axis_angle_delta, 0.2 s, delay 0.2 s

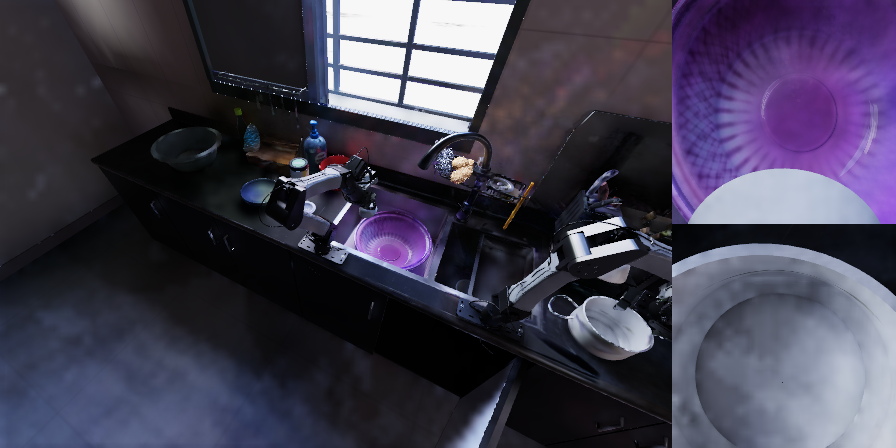R 101 -627 339, 30 -5 -95, -36 -93 -7, 92. L 215 219 310, 45 -36 -82, -29 -93 24, 66. Camera -573 -56 1068, 61 33 -73, 47 -88 -1

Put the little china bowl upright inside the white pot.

right position: 3.3 6.6 2.8; rotation: -0.15 -0.87 0.46 14.6; gripper: 9.2
left position: -0.5 -4.7 1.5; rotation: -0.99 0.12 0.10 15.6; gripper: 6.0
